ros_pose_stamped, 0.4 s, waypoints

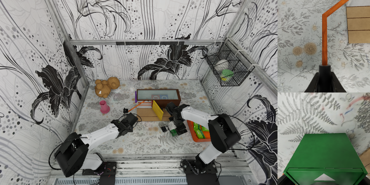R 236 -211 49, 4 -19 -98, 95 31 -2, 88. L 247 152 79, 53 0 -85, -3 -100 -2, 17. Camera -146 69 908, 64 -1 -77, -2 -100 0
right_pose: {position: {x: 0.2356, y: -0.2110, z: 0.0488}, orientation: {x: 0.584, y: 0.806, z: -0.065, w: 0.070}}
right_gripper: {position: 0.0880}
left_pose: {position: {x: 0.2470, y: 0.1520, z: 0.0793}, orientation: {x: -0.961, y: 0.016, z: -0.275, w: 0.007}}
left_gripper: {position: 0.0166}

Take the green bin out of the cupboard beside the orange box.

right_pose: {position: {x: 0.2361, y: -0.2038, z: 0.1096}, orientation: {x: 0.599, y: 0.798, z: -0.035, w: 0.051}}
right_gripper: {position: 0.0889}
left_pose: {position: {x: 0.2593, y: 0.1384, z: 0.0922}, orientation: {x: -0.954, y: 0.023, z: -0.299, w: -0.020}}
left_gripper: {position: 0.0000}
